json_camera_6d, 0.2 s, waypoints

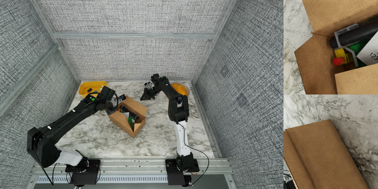R -1 35 925, -74 50 44, 65 40 64, 0. L -187 78 803, 14 13 98, 51 84 -18, 0. Camera 873, 0 -63 -78
{"right": {"position": [-0.001, 0.035, 0.925], "rotation": [-0.145, -0.767, 0.625, 0.653, 0.401, 0.643], "gripper": 0.000}, "left": {"position": [-0.187, 0.078, 0.803], "rotation": [0.849, -0.525, -0.052, 0.509, 0.841, -0.182], "gripper": 0.000}}

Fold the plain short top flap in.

{"right": {"position": [-0.001, 0.035, 0.925], "rotation": [-0.145, -0.766, 0.626, 0.653, 0.401, 0.642], "gripper": 0.000}, "left": {"position": [-0.208, 0.047, 0.811], "rotation": [0.852, -0.517, -0.078, 0.499, 0.848, -0.179], "gripper": 0.000}}
